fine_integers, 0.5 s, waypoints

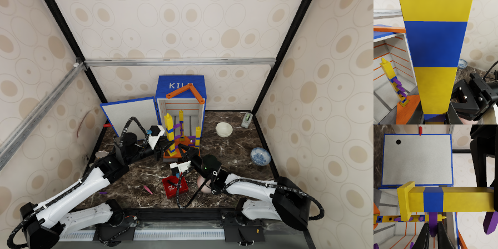R 252 -9 265, 73 68 1, 0 -1 100, 9. L 239 34 339, 53 -83 -18, -84 -54 -1, 22. Camera -145 -36 907, 64 0 -77, -1 -100 0
25192,-869,26512,7572,17227,17506,891,23854,3446,33949,17767,-9840,14890,2193

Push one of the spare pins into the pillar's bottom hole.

25100,-728,26423,7543,17238,17505,2624,23670,3161,34238,17456,-9936,14835,0
